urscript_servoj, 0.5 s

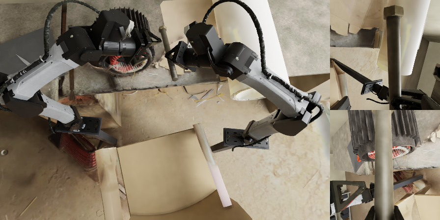R joints 61 90 101 -50 -3 69, 207 -14 328, 34 69 -63, 4 -68 -73, 20. L joints -56 85 99 -51 4 -86, 223 51 343, 39 -69 -61, 28 -54 79, 80. Camera -159 -24 947, 27 2 -96, 8 -100 0
servoj([1.0617, 1.5753, 1.7589, -0.8714, -0.0474, 1.1984]) # right
rq_move(199) # right
servoj([-0.9721, 1.4887, 1.7202, -0.8890, 0.0721, -1.5000]) # left
rq_move(35) # left

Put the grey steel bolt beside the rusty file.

servoj([1.0773, 1.6232, 1.8298, -0.8436, -0.0608, 1.2075]) # right
rq_move(255) # right
servoj([-0.9655, 1.6443, 1.8252, -0.8543, 0.1408, -1.4753]) # left
rq_move(56) # left
